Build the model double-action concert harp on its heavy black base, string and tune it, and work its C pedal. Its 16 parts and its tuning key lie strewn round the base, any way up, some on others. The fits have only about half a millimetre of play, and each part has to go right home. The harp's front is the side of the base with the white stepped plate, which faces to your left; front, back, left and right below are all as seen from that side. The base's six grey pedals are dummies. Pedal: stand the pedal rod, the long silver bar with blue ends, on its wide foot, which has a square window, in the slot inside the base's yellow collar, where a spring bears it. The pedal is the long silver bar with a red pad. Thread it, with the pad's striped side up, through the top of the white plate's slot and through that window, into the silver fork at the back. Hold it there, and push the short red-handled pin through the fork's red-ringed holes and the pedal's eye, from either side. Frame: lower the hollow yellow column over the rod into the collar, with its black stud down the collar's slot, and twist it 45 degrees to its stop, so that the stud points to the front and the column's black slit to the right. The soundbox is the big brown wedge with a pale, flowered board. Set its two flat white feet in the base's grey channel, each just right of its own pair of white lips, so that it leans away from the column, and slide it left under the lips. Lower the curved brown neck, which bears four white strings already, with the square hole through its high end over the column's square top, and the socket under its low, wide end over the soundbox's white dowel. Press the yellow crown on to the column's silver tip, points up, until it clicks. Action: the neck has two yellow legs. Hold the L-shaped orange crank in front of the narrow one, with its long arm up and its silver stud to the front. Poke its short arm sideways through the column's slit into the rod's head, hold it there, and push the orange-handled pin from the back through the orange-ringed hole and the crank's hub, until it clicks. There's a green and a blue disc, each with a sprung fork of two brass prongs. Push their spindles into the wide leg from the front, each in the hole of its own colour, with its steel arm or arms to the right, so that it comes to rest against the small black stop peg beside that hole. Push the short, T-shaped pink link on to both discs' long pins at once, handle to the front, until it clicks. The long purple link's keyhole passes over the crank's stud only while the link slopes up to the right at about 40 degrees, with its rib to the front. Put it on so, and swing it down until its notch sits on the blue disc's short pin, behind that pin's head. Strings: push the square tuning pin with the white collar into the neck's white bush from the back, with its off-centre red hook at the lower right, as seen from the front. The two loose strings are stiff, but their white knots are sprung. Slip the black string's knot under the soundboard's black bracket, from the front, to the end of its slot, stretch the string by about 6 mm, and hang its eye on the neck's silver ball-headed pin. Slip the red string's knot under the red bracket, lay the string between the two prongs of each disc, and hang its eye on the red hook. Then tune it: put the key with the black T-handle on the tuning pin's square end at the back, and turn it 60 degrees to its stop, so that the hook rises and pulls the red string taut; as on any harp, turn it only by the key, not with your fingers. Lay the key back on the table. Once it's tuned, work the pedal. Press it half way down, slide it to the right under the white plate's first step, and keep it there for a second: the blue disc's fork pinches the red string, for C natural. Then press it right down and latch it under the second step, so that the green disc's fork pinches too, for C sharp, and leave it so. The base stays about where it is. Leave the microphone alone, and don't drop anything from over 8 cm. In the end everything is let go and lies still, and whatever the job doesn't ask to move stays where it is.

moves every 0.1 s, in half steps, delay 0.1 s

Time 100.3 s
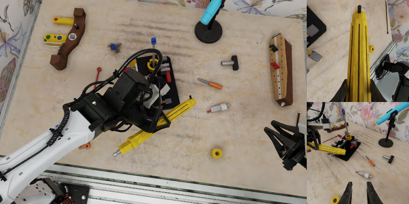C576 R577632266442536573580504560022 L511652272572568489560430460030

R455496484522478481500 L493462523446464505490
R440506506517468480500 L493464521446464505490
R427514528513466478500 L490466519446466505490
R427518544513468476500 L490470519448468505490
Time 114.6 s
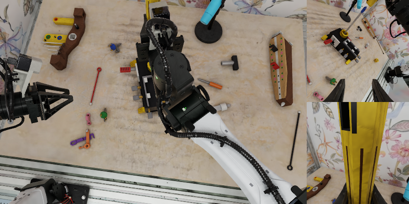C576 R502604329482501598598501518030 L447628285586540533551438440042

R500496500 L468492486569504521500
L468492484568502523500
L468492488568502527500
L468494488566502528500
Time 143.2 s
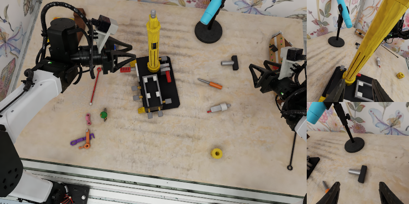C576 R591661323462540584592526529060 L486640322594525522530463412042

R567498487486514488500
R571502485485516490500
R582504481483518490500
R565502485487514492500
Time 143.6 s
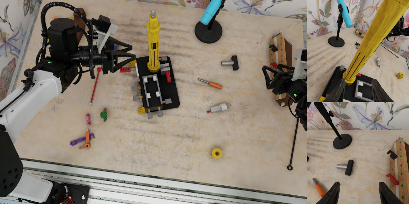C576 R602662320471547584595525519060 L486640322594525522530463412042

R566510483485514492500
R566518481481514494500
R570524481479516495500
R551522487483510496500
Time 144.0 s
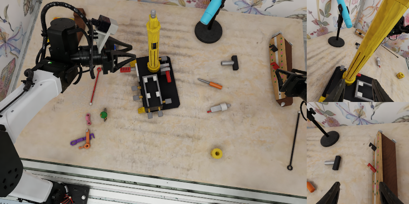C576 R613662317480553582597524508060 L486640322594525522530463412042

R543542486480510503500
R531554488479508507500
R527560490479508509500
R525556491481506509500
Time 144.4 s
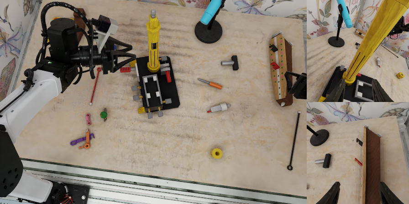C576 R620665314485559580597525500060 L486640322594525522530463412042

R521540493487504506500
R518534498490504503500
R512532498490504503500
R512534500491502505500
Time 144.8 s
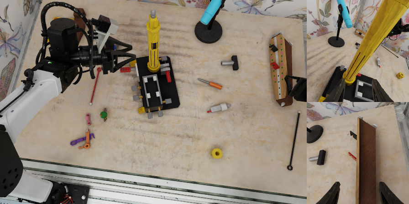C576 R623669313486562577596527495060 L486640322594525522530463412042

R512536500491504505500
R512536500491504505500
R512534498491504505500
R510530501493502505500
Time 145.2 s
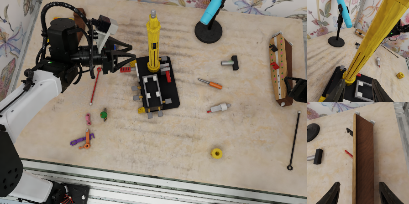C576 R624672312487564576596528493060 L486640322594525522530463412042

R510526501494502503500
R508522503494500503500
R506518503
R504518503
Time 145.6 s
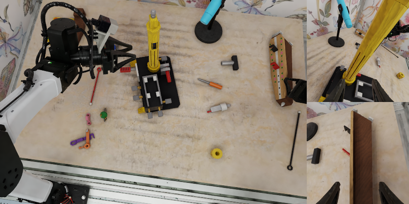C576 R624673312487565575595529492060 L486640322594525522530463412042

R504518503
R502516502
R502510500
hold
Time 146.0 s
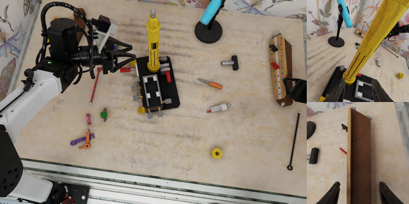C576 R625675312486566574595530491060 L486640322594525522530463412042

hold
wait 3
R493508509
R488516520
R489520526
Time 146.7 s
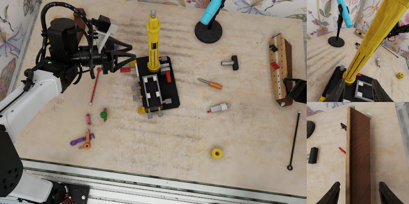C576 R625676312486567573595530491060 L486640322594525522530463412042

R490520532
R489514536
R493510535
R495504527
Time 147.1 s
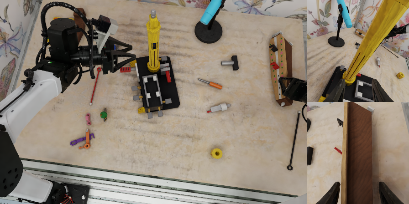C576 R624681315485568572595530491060 L486640322594525522530463412042

R497504523
R495502521
R493504523
R491504525
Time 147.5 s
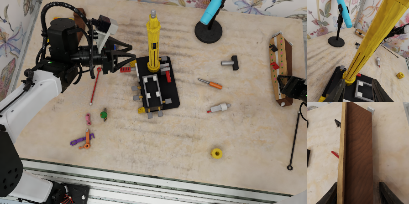C576 R624682318486568572595529491060 L486640322594525522530463412042

R491506525
R495504523
R494502517
R496498513
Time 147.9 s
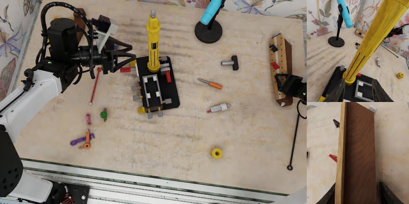C576 R623684320486568572595529491060 L486640322594525522530463412042

R495494511
R495494511
R493494511
R493496511
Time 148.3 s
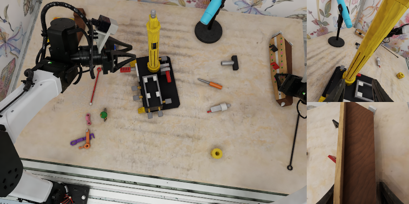C576 R624684320486567573595529491060 L486640322594525522530463412042

R495496509
R497498504
hold
hold
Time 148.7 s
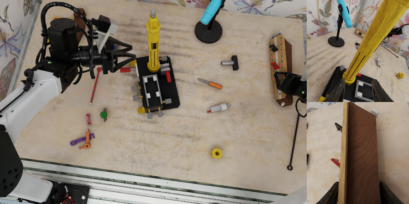C576 R623683322486566573595529491060 L486640322594525522530463412042

hold
hold
R500502498500498500460
R500502498500498500460
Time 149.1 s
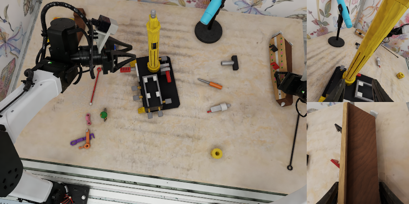C576 R623683322487566574595529491052 L486640322594525522530463412042

R500502498500498500460
R498502498500498500460
R500502498500498500460
hold
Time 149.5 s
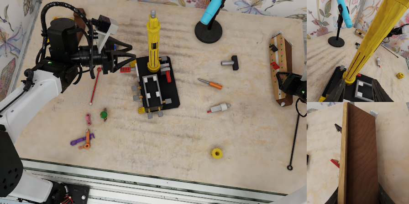C576 R623683322487566574595529491045 L486640322594525522530463412042

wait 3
R502484498 L496512488495496505500
R503464496 L495524474489492508500
R494448497 L488542453478486515500
R480434499499496504490 L486550437472480520500
R480436499 L488534455480484517500
R463430497499498508490 L484538454480482519500
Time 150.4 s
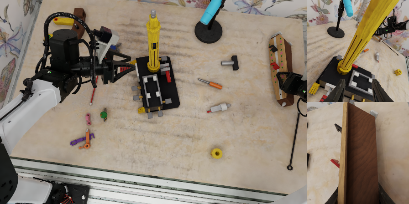C576 R623682321485568572595529492045 L485646315591533523537457417042

R443424499502498512490 L480546452481482521500
R438422502502498512490 L479552444479482521500
R428416504502502518490 L484552440479484523500
R428412502503508522490 L486552437481482525500
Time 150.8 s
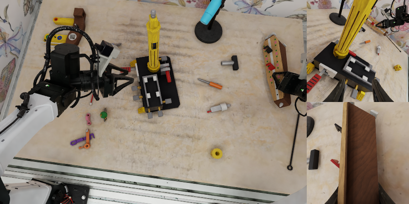C576 R616680320480571567594534491045 L483651306586543526546454424042

R437412500503512522490 L486552439481484525500
R434406501503514526490 L488554437483486524500
R430404501504518530490 L488556439485488526500
R425400498504520534490 L490556441485490526500
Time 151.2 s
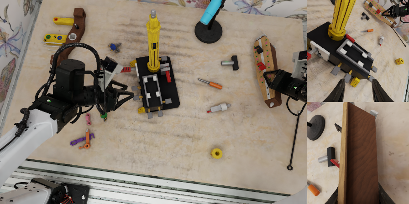C576 R605677318475573563588544484045 L483658296580554526554453430042

R423398496503522536490 L491550449487490524500
R423398496503522536490 L490534471492490517500
R421398494503522538490 L488524487495492511500
R416400489503520538490 L488514498497494506500
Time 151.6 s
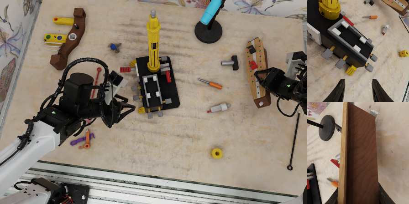C576 R594672316469574560578556471045 L483663288574562524559455433042

R411400486503520538490 L490510499499494504500
R430406491506514529490 L492510499499496504500
R430406489506512527490 L492508499499496504500
R428404487506512527490 L494506499
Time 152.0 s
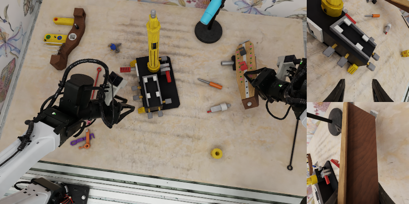C576 R581666312463573557565565460045 L482664288573564525561456434042

R431410485505512526490 L496504499
R425408482505510526490
R423406482503510526490
R438414486507508521490
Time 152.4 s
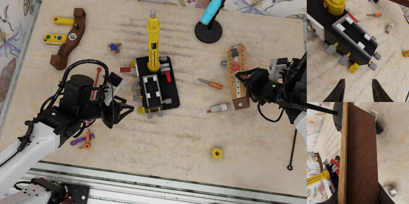C576 R571662309459572555556568453045 L482665288572565526562457435042

R435414482505508522490
R433414481503508524490
R426412475501508524490
R420410472501508524490
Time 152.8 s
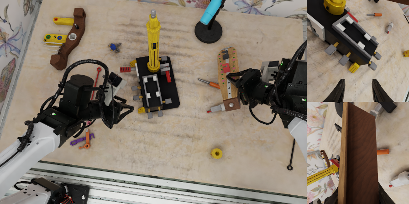C576 R562657305454572552548569447045 L482665288572565526562457435042

R419410470499508526490
R421410470497510527490
R425412470496512529490
R426412472496512529490
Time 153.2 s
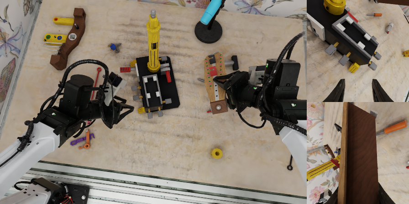C576 R549652300448571547540569439045 L482665288572565526562457435042

R424408472494514531490
R419404470494514531490
R439408480499512526490
R437404482499512526490
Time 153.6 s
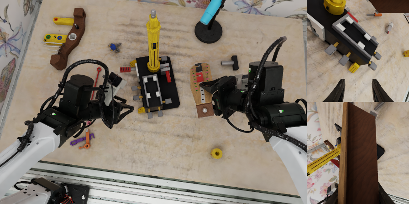C576 R537649294443571540530564429045 L482665288572565526562457435042

R435398482500512528490
R437398484504510528490
R428398475504508528490
R426396474504506528490
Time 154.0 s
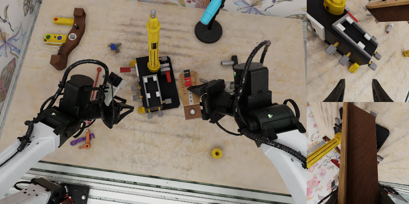C576 R528645289439570536522558422045 L482665288572565526562457435042

R439402482505506526490
R443404483509504525490
R445408483509502525490
R441408482513498524490
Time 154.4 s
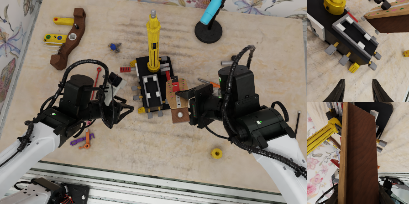C576 R518642285434569531517553417045 L482665288572565526562457435042

R437408480518494526490
R439408484520492526490
R444410487522490525490
R450414488524490525490
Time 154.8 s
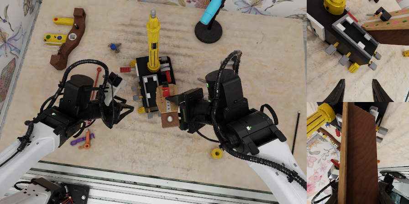C576 R512641281432568528516551415045 L482665288572565526562457435042

R450426486524486525490
R450434484522484525490
R449438483522484527490
R451440482522484527490
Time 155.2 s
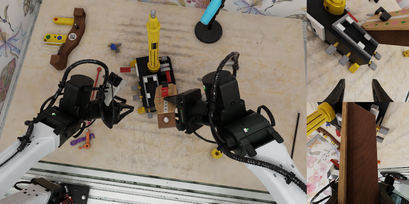C576 R510642281432568529516552416045 L482665288572565526562457435042

R456446486520484526490
R460450487517486524490
R462456489517486522490
R464462489515488522490
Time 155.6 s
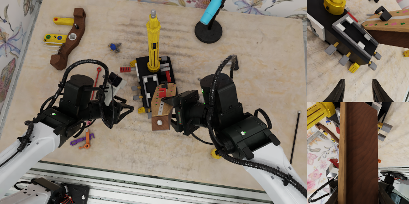C576 R509642281430565529516554417045 L482665288572565526562457435042

R466462488515488520490
R468460486513488519490
R468460486510488517490
R470460486510488517490
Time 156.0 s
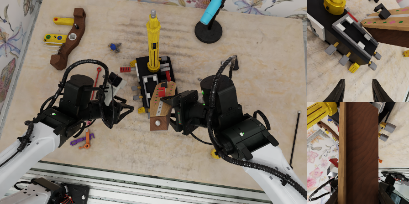C576 R508642281429564531515556419045 L482665288572565526562457435042

R470460486510488517490
R470460486510488517490
R470460486508488517490
R472460488508490515490
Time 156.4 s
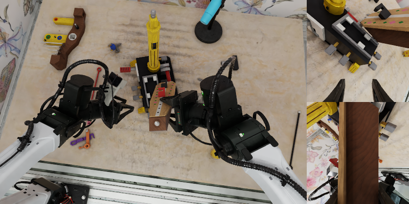C576 R508642281429563531515557419045 L482665288572565526562457435042

R476462489508490515490
R478462489508490513490
R483462490508492513490
R485464492506492511490
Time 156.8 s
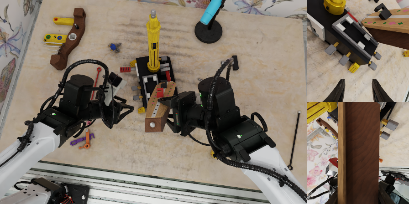C576 R507642280428562530515557420045 L482665288572565526562457435042

R487466494506494511490
R492474499505496507490
R503492508
R531520532502518486490
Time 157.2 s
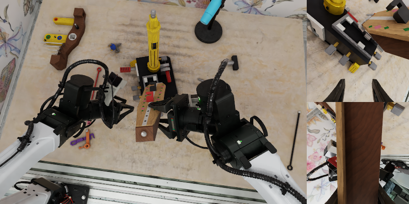C576 R499634274417551521518561423045 L482665288572565526562457435042

R540532545501524480490
R540534543501524480490
R531532536501522480490
R524532527502518482490
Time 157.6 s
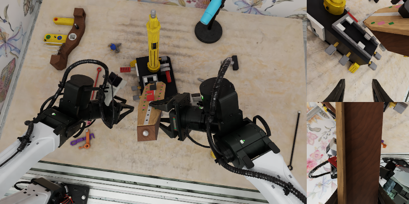C576 R501633276417551523516561423045 L482665288572565526562457435042

R517528520502514484490
R513522519502510488490
R508516515503508492490
R505508509501506496490
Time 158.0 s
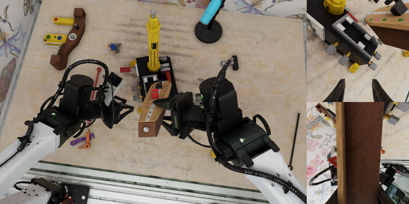C576 R504637278422556527516560422045 L482665288572565526562457435042

R503500506
hold
hold
R498496498
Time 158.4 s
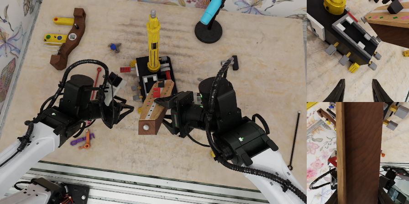C576 R504638279423557529515560422045 L482665288572565526562457435042

R498496498
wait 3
R502496500501498504490
R504496501499496508490
R502496500499492510490
R502496498498490512490
R499500494498488514490
R497504490498486514490
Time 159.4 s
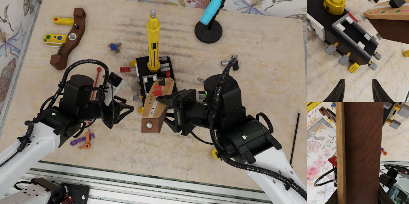C576 R505636280421554528513561422045 L482665288572565526562456435042

R496508488498484514490
R496514488496484513490
R496516488496482513490
R496518488496482513490
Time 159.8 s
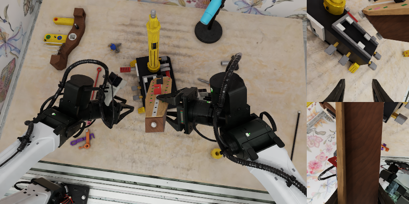C576 R505634280415547525512562423045 L482665288572565526562456435042

R496518486494482513490
R498518486494482515490
R498516486494482515490
R498516486496482515490
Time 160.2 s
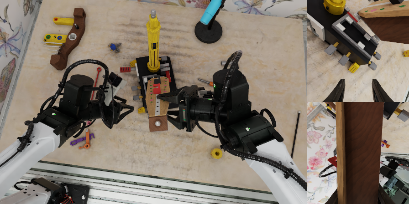C576 R506634281412543520512562422045 L482665288572565526562456435042

R496516484496482515490
R496516484496482515490
R498516484495486511490
R498516484495488509490
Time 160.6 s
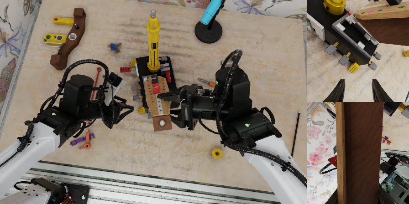C576 R506634281409538516512563423045 L482665288572565526562456435042

R498516484495490505490
R498516484494492503490
R498518486494492503490
R500518488494494501490
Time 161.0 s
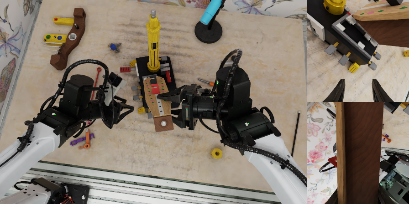C576 R505634280408536514513563423045 L482665288572565526562456435042

R499514492
R499506496
R501502496
hold
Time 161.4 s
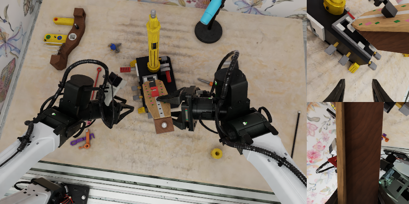C576 R505636279407535511514562423045 L482665288572565526562456435042

hold
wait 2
R497502496
R493504493500498500490
R493508495
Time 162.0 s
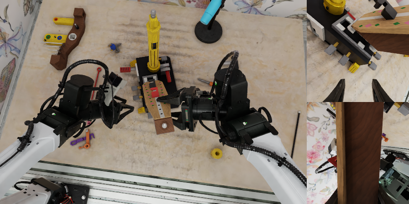C576 R505637279407535511514561422045 L482665288572565526562456435042

R496508497
R496506501
R496504503
R497500504
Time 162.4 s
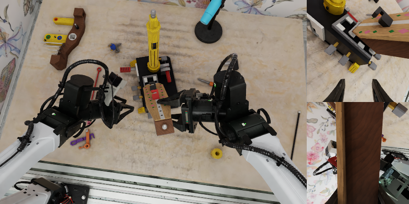C576 R506639278407536510515560421045 L482665288572565526562456435042

R495498505
R495498505
R496498503
R496498503
